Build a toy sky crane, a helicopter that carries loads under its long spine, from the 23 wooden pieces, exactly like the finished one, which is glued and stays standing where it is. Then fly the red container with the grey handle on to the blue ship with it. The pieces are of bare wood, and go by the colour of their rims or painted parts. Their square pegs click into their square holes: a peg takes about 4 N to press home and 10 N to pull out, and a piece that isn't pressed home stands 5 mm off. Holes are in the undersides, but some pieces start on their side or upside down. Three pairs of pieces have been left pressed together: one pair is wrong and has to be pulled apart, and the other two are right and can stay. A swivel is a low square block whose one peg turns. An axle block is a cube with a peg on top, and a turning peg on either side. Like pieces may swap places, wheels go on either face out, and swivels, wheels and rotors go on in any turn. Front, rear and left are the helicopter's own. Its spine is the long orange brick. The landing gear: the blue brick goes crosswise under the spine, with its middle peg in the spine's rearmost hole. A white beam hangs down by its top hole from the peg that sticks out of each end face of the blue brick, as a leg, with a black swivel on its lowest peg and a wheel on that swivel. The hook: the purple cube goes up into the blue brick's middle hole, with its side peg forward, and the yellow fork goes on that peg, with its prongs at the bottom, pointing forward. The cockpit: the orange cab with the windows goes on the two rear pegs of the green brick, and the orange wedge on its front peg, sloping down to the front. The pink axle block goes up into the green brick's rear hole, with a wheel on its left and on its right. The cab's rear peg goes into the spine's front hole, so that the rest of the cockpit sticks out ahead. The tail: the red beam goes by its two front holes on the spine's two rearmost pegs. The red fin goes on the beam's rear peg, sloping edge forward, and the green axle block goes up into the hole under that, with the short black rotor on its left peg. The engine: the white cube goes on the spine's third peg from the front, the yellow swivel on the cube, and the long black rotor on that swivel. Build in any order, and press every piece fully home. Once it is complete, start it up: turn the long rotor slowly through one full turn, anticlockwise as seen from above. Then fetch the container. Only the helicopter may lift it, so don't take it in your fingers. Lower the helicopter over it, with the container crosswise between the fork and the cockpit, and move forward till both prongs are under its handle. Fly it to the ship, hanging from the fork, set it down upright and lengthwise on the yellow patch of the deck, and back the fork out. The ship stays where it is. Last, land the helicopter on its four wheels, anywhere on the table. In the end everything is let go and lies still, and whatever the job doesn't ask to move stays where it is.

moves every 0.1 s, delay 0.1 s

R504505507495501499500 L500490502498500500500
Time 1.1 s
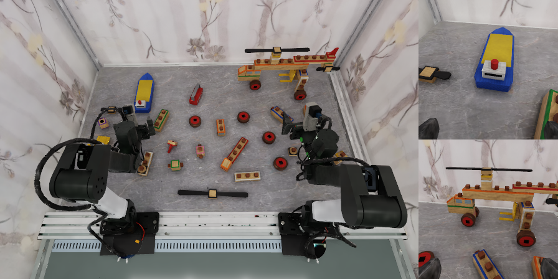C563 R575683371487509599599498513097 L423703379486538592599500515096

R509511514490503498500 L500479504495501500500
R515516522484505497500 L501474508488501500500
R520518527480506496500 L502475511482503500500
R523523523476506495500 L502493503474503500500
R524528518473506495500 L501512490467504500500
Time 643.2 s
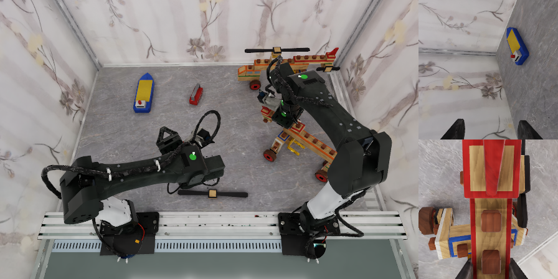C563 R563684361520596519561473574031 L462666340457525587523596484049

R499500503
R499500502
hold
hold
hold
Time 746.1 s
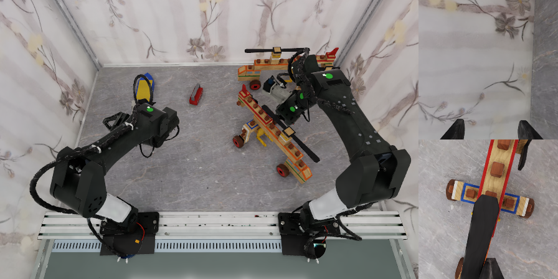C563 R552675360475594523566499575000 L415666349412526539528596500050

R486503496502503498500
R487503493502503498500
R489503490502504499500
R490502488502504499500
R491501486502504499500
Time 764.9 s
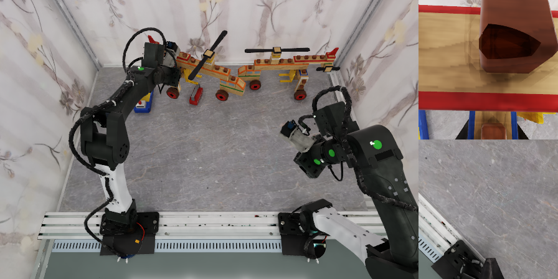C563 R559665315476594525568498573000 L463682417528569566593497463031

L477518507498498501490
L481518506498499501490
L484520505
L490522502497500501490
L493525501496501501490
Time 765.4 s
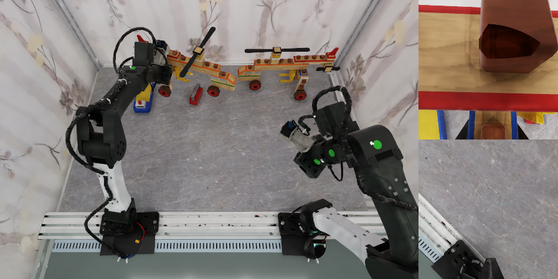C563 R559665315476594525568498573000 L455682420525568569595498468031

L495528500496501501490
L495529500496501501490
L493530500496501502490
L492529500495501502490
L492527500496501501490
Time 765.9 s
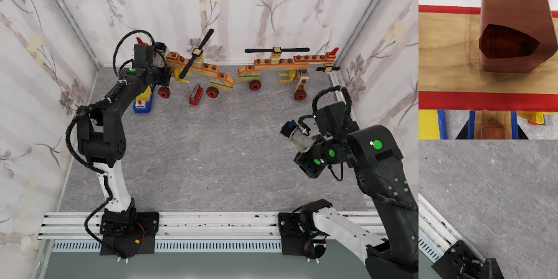C563 R559665315476594525568498573000 L453685420524569569595498469031

L494524500496501501490
L495521499497501501490
L497520499496501501490
L498520499496501501490
L498519498496501501490
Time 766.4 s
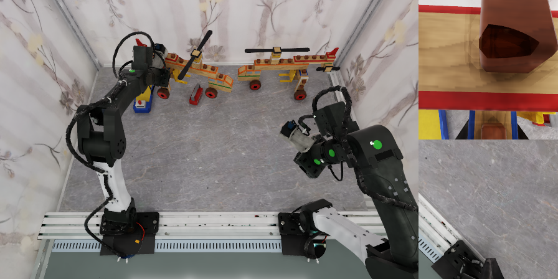C563 R559665315476594525568498573000 L452687421524568569595498469031

L498519498496501501490
L498518498496501501490
L498514498497501501490
L498507498
L499501499
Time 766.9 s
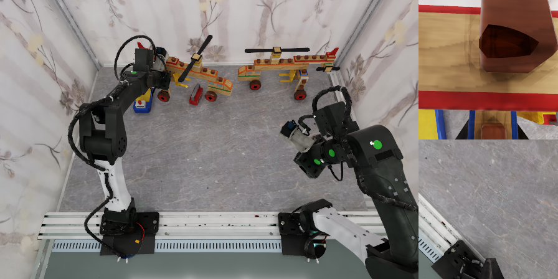C563 R559665315476594525568498573000 L452692420524571566595498469031

L500498500
L501497500
L501497500
L500497500
L500497500
L500498500
L500498500
L500497500
L500498500
L499505499
L498512498500499499490
L498518498
L498520499
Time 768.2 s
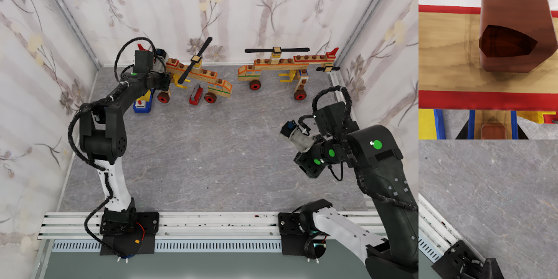C563 R559665315476594525568498573000 L452694420524571566595497468031

L499516501
L500513503
L500514504
L500517503
L500517501
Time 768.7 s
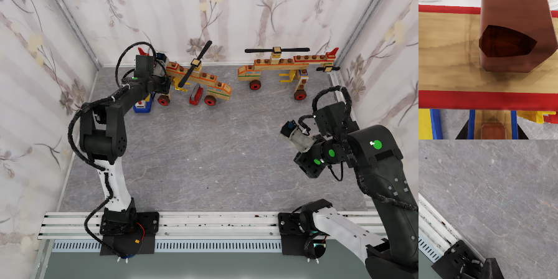C563 R559665315476594525568498573000 L451697420524570567595498468031

L500518500
L500518500
L500515501
L500513501
L500511500
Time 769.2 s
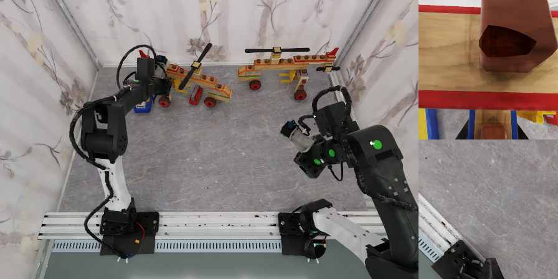C563 R559665315476594525568498573000 L451700420524571567595498468031

L500510500
L500510500
L500510500
L500509499
L500507499
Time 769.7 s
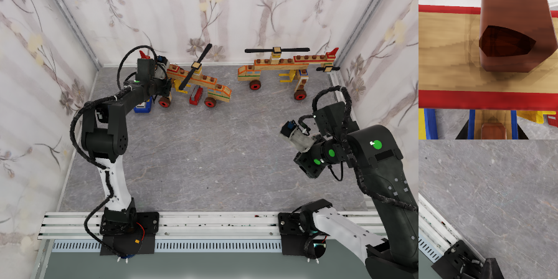C563 R559665315476594525568498573000 L451702420524571567595498469031

L500503499
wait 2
L504501498
L509501497
L513500496
L514500495
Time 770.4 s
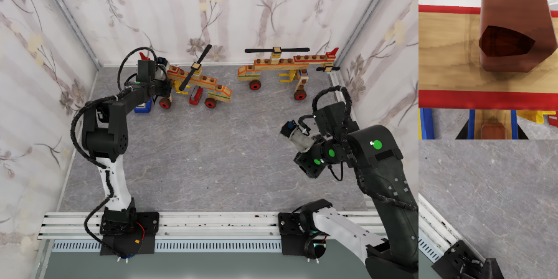C563 R559665315476594525568498573000 L452703420524571567595496470031

L517500494
L521500492
L521500490
L519500490
L513500490
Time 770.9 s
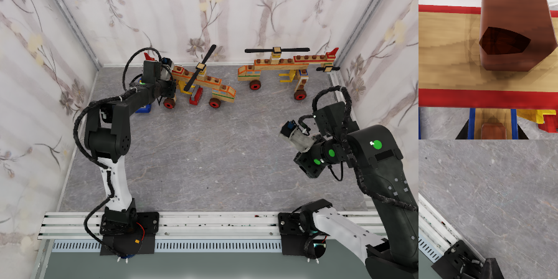C563 R559665315476594525568498573000 L457702419525570567595496469031

L510500490
L510500490
L509500489
L511500488
L513500488
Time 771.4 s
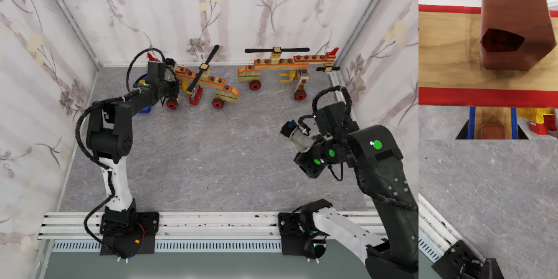C563 R559665315476594525568498573000 L460703419524569568595496470031

L513500488
L510500488
L505500489
L502500490498499502490
L501500490497499502490
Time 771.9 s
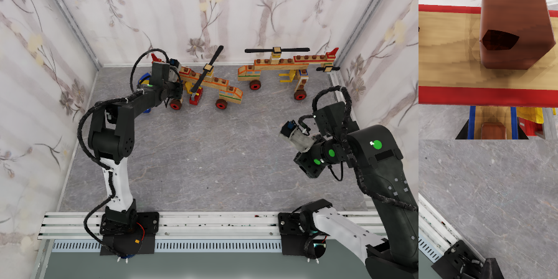C563 R559665315476594525568498573000 L463702418525569568595496469031

L501500490497499502490
L501500490497499502490
L501500491497499502490
L501500492497500501490
L499500493
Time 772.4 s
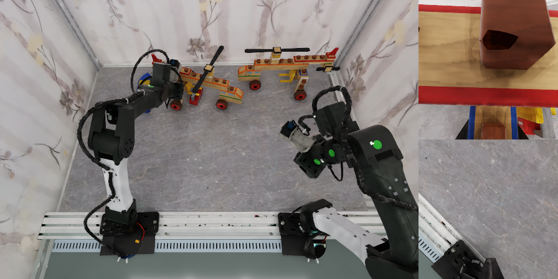C563 R559665315476594525568498573000 L464702417524569568595497470031

L497500495
L497500497
L497500499
L498500499
L498500500
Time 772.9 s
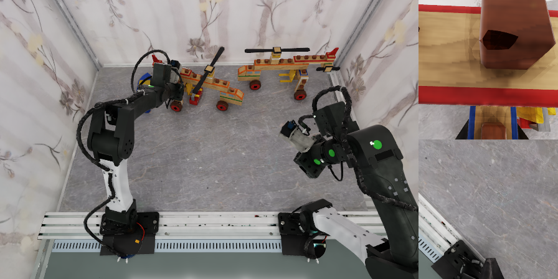C563 R559665315476594525568498573000 L464702416524570567595496470031

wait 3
L500496500
L501492500
L500489500
L501486501
L501482503
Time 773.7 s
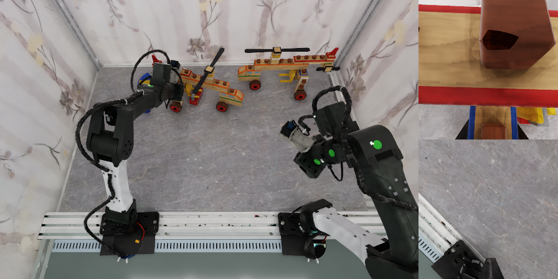C563 R559665315476594525568498573000 L464702414524572566595497469031

L501477504
L501472505503500499490
L501467506504500499490
L502464508505500498490
L503460510506500498490
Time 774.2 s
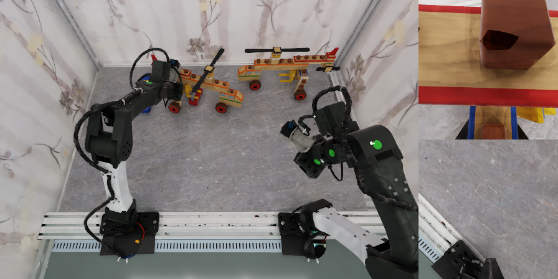C563 R559665315476594525568498573000 L463700412523576561595496469031

L504461512508500498490
L504463514510500497490
L505465516511500497490
L505465518512500497490
L505465518512500497490
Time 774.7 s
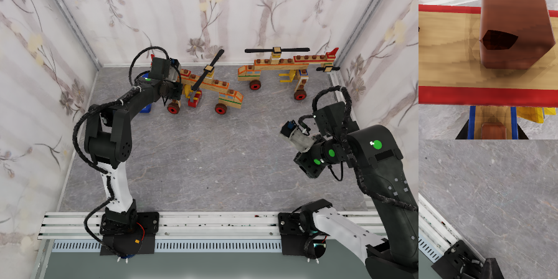C563 R559665315476594525568498573000 L463699410522578559595496470031

L505465518512500497490
L505467518512500497490
L504471516511500497490
L503478513509500497490
L503486510506500498490
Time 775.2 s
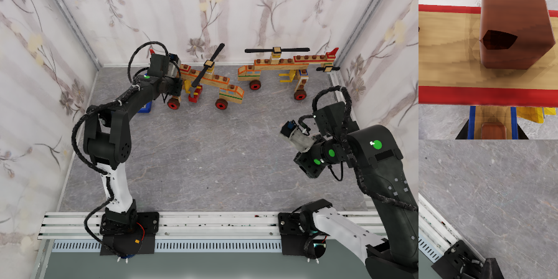C563 R559665315476594525568498573000 L463693413523574563595497469031

L503494507504500498490
L502499503
L501502501
L500504500
L500505499
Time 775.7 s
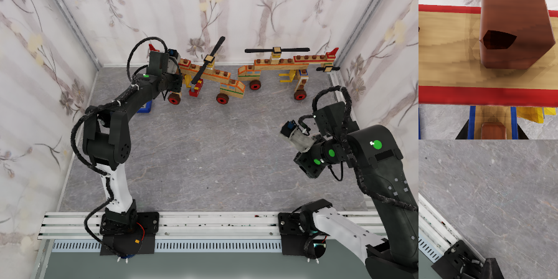C563 R559665315476594525568498573000 L464689415524570567595497469031

L500505498
L500506498
L500506498
L500505498
L500506498
L500505498
L500506498
L500505498
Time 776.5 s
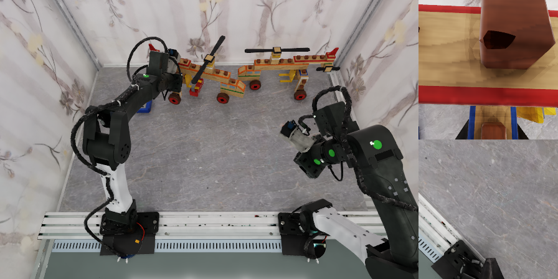C563 R559665315476594525568498573000 L464689415525570567595496469031

L500504499
L500503499
L500502500
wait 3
L489491502501499501490
L479482505502497501490
L466477507502495501490
L455473507502494501490
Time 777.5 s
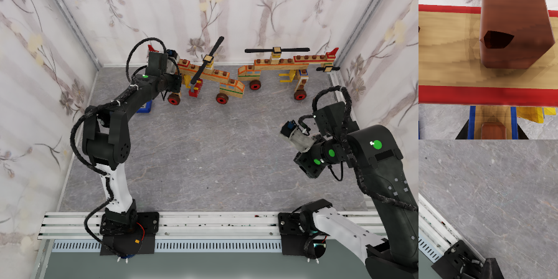C563 R559665315476594525568498573000 L462690416524570567595495470031

L450471507502493502490
L450470506503494502490
L454471503503495502490
L457472501503496501490
L473474499
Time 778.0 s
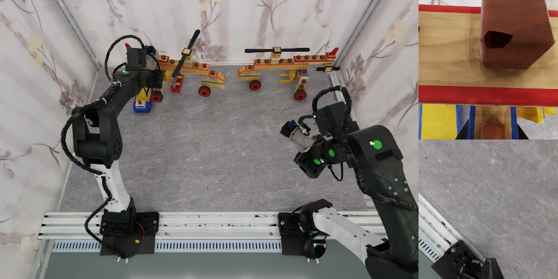C563 R559665315476594525568498573000 L442688419515571569598496482031

L473475499502499501490
L470475498502499501490
L478476498
L470477497502498501490
L464478496502497502490
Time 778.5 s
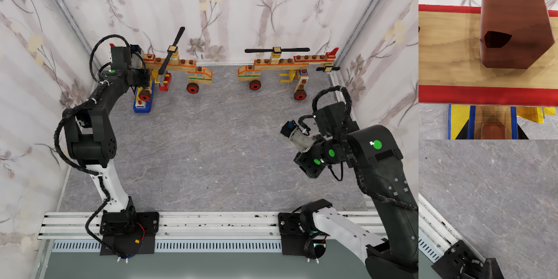C563 R559665315476594525568498573000 L430687419512571569599495488031

L460479494502497502490
L459480494503497502490
L469481494503498502490
L477485494502499501490
L485490495
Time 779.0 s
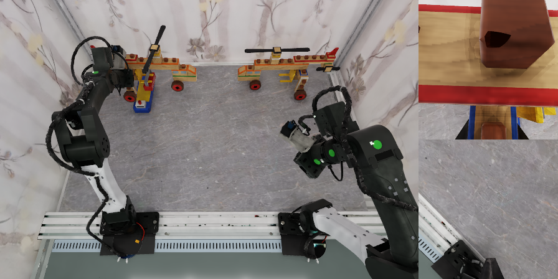C563 R559665315476594525568498573000 L412686418504571570600497498031

L487493495502501501490
L492495495
L491496495
L492497496501501501490
L494497497
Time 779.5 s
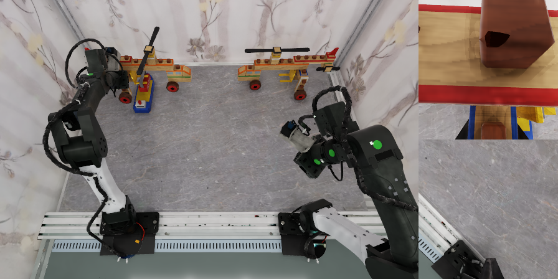C563 R559665315476594525568498573000 L409687417504571570600496498031

L497498498
L498501498
L497501498
L497499498
L498497499
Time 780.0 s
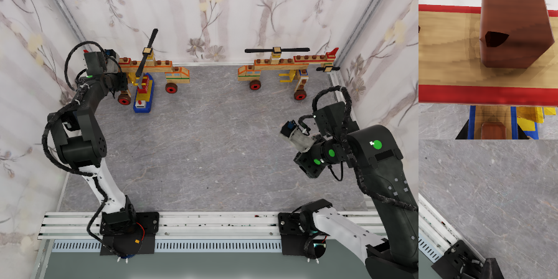C563 R559665315476594525568498573000 L407689417503571570600497499031

L499496499
L500496499
L500496499
L501497498
L500497498
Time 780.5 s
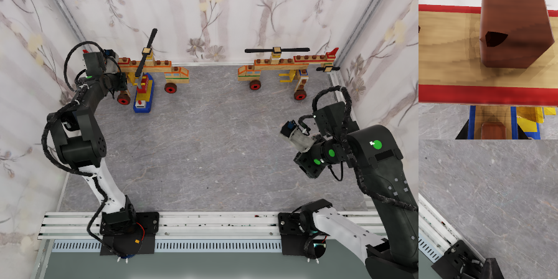C563 R559665315476594525568498573000 L407689417503571571600497498031

L500497499
L500496499
L500496499
L501496499
L501497499
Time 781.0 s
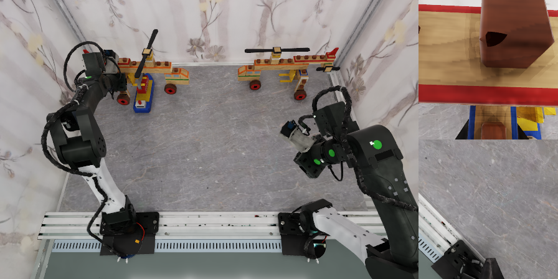C563 R559665315476594525568498573000 L407689417504571571600497497031

L501498499
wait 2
L500502500
L500502500
L500502500
L500502500
L500502500
L500502500
hold
L499506499
L498511497501499499490
L498516497
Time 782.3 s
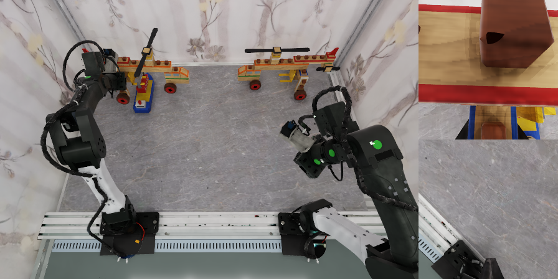C563 R559665315476594525568498573000 L407688416504570571600497497031

L497517497
L497508500
L497501505504499500490
L497501507505499500490
L498504505504499500490
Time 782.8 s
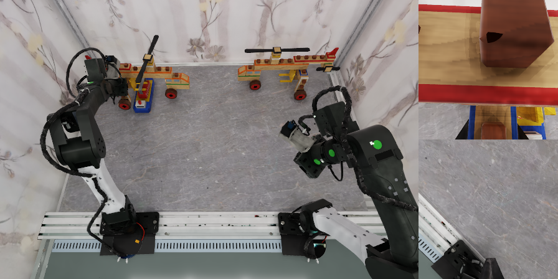C563 R559665315476594525568498573000 L407694415504571570600497497031

L498507504
L498509503
L498509504
L498508504
L498508503
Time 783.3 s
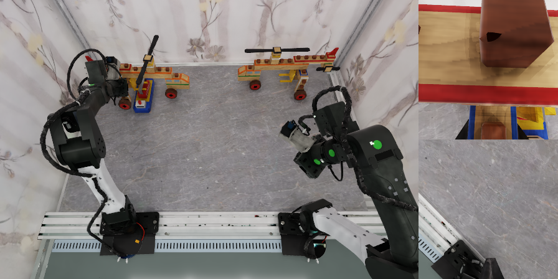C563 R559665315476594525568498573000 L407695415504570572600497497031

L498508503
L498508502
L498508502
L499508502
L499507502
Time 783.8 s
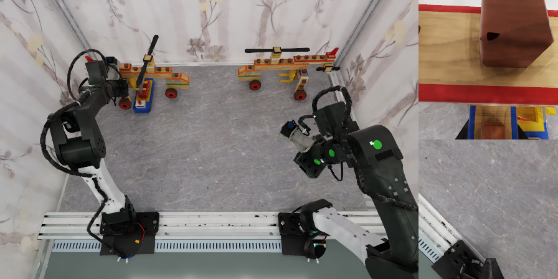C563 R559665315476594525568498573000 L407695415504569573600497497031

L499507501
L499507501
L499507500
L500506500
L500505499
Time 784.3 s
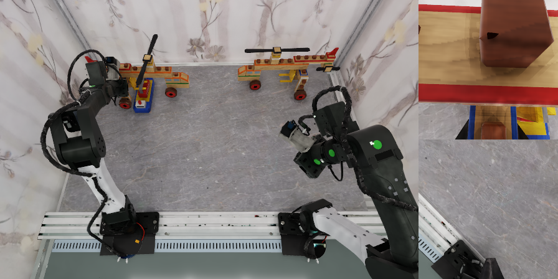C563 R559665315476594525568498573000 L406696416504568573600497498031

L500503499
L501502499
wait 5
L495501500
L490501501
L486500502
L483497502
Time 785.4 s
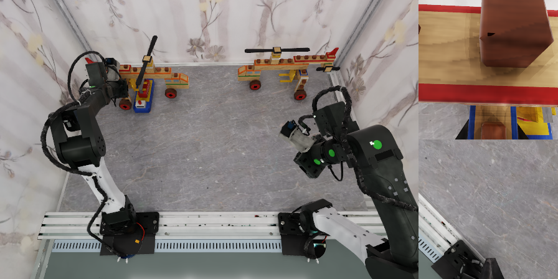C563 R559665315476594525568498573000 L405698415504569572600496499031

L488493503
L491490505
L493491505
L493492504
L492493503
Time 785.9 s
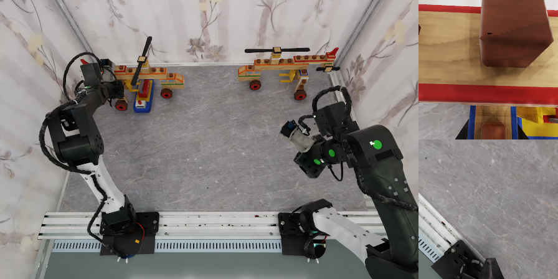C563 R559665315476594525568498573000 L400698416503569572600496500031

L490493503
L490492504
L494492504
L497492503
L500492503
